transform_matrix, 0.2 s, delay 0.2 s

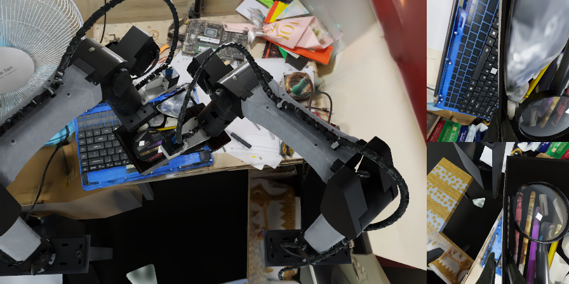R 212 -18 149, -29 49 -82, 81 58 6, 13. L 280 82 154, 3 -16 -99, -82 -57 7, 2. Camera -5 -8 875, 30 -9 -95, -3 -100 9
right matrix: -0.506 0.811 -0.292 0.212 0.647 0.582 0.493 -0.018 0.570 0.060 -0.819 0.149; gripper: 0.013
left matrix: 0.578 -0.816 0.027 0.280 -0.803 -0.574 -0.159 0.082 0.145 0.070 -0.987 0.154; gripper: 0.002

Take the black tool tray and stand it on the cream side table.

right matrix: -0.519 0.815 -0.259 0.216 0.655 0.573 0.492 -0.019 0.549 0.086 -0.831 0.152; gripper: 0.000
left matrix: 0.579 -0.814 0.032 0.281 -0.802 -0.577 -0.158 0.084 0.147 0.066 -0.987 0.155; gripper: 0.000
